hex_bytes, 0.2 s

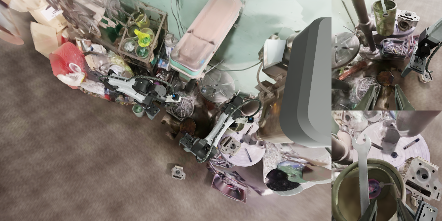R 428 998 172, 53 81 -24, -24 -13 -96, 30. L 66 971 295, 81 54 -23, -27 0 -96, 30. Camera 1680, 0 97 25, 100 0 0

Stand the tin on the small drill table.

7E68C98977FC86D8A7AD5800800800800800800AE7
